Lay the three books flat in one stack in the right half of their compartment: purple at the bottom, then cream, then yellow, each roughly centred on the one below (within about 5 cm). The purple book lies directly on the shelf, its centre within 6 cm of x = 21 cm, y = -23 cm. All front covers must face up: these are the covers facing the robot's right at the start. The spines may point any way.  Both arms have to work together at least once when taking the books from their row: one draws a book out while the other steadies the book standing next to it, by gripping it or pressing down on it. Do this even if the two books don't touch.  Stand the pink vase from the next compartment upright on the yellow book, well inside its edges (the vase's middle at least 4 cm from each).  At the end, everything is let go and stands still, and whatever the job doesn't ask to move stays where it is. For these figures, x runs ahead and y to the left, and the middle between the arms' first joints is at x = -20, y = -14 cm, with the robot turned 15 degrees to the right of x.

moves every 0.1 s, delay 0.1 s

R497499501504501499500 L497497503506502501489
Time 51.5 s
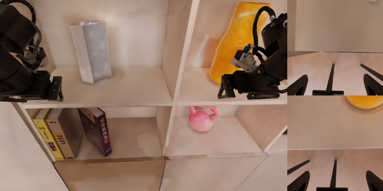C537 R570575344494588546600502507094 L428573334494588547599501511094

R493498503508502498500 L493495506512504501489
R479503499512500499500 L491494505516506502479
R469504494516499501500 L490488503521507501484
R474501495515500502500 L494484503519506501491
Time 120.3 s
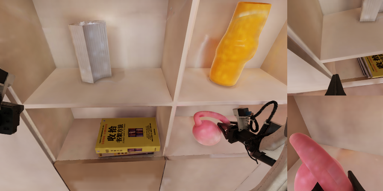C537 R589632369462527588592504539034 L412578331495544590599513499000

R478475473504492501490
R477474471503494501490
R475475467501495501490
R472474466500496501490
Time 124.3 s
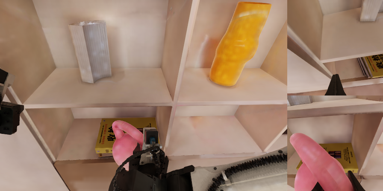C537 R499608325490522597599504510034 L412578331495544590599513499000

R490466537511520518490
R494469536511521515490
R498472537511522511490
R499474532511520510490
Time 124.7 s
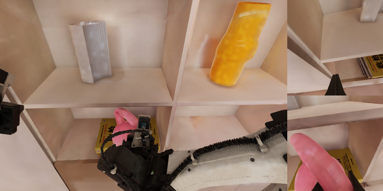C537 R496607337504520598600506495034 L412578331495544590599513499000

R501474534511522510490
R499471536513522511490
R497472529513519511490
R499473526514518511490
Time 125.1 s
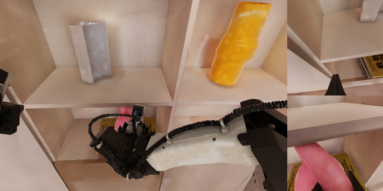C537 R495607348518521596598504481034 L412578331495544590599513499000

R500472523514517510490
R496477521514514512490
R495483517515512514490
R497490507513509511490
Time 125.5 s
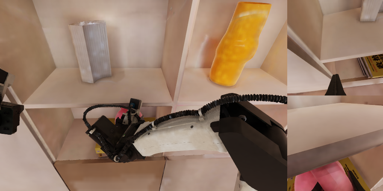C537 R495607355526521594596504473034 L412578331495544590599513499000

R495494503512506510490
R495495500511505509490
R496494499511504508490
R496496498510504507490
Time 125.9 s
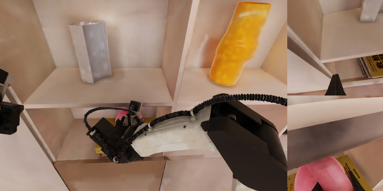C537 R494610356526521594596505472034 L412578331495544590599513499000

R497497499504502502490
R497495499499500498490
R497495499
R497495500
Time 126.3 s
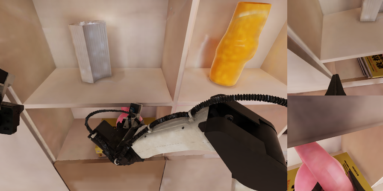C537 R495613355526523594596502473034 L412578331495544590599513499000

R496498500503501500490
R496499500
R496499499503501500517
R496499499503501500517
R496499500503501500516
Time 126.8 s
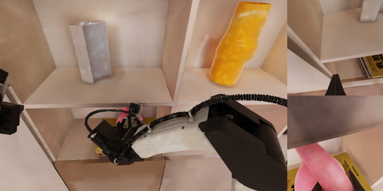C537 R495613355526523594596502473042 L412578331495544590599513499000

R496499500
R497499499
R497500499
R497500499
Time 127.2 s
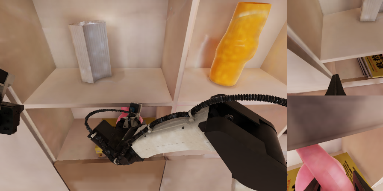C537 R495613355526523594596502473050 L412578331495544590599513499000

R497500499
R497500499
R497500499
R497500499
R497500499
R497500499
R497500499
R497500500
R498501500
R497502500
R497502500
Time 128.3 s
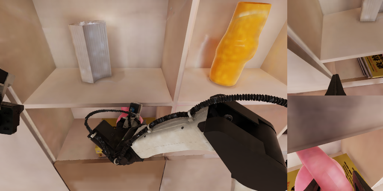C537 R495612355527521594596502472050 L412578331495544590599513499000

R497502500
R497502500
R496500493500498499500
R495498485499496499500
R488496476499491501508
R484493469499487503508
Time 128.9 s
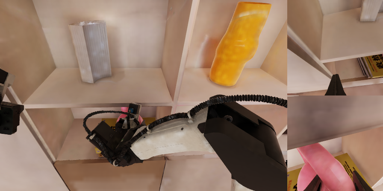C537 R493612354525521595597503474052 L412578331495544590599513499000

R490490464500482504508
R493488463500479505500
R498490464500477504500
R497491468500477504500
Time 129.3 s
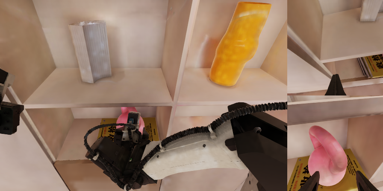C537 R492611342509520597599502490061 L412578331495544590599513499000

R496494475499480503500
R496495480499483503500
R496497483499485503500
R498500484499486502500
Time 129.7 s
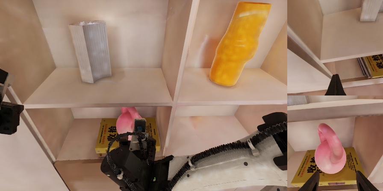C537 R494609334494520598600503506061 L412578331495544590599513499000

R497500486498488502500
R496499488498489503500
R496499488498489503500
R496501489498491503500
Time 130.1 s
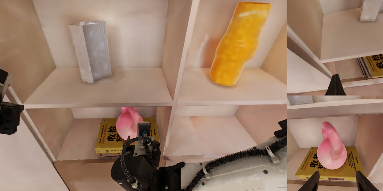C537 R495609331486520597599503513061 L412578331495544590599513499000

R497502494498494501500
R497502498499498500500
R498503500
R498503500
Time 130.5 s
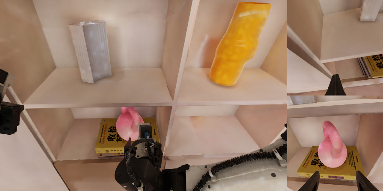C537 R496609329484520597599503516061 L412578331495544590599513499000

R498503500
R498503499
R497503499
R497503498
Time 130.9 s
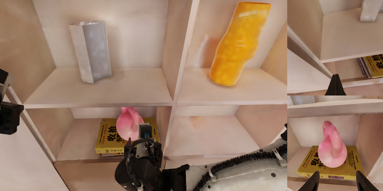C537 R496609329484520597599503516061 L412578331495544590599513499000

R497503498
R497503499
R498503499
R498503499
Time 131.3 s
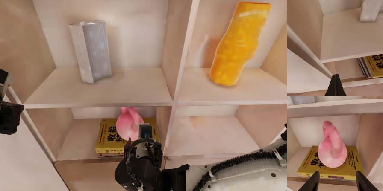C537 R496609329484520597599503516061 L412578331495544590599513499000

R497503499
R497503499
R497503499
R497503499
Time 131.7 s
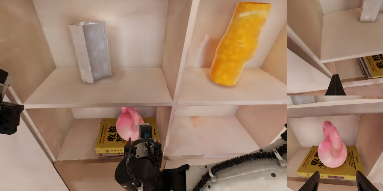C537 R496609329484520597599503516061 L412578331495544590599513499000

R497503499
R497503498
R497503498
R498503499
R498503499
R498503499
R498503499
R498503499
R498503499
R498503498
done
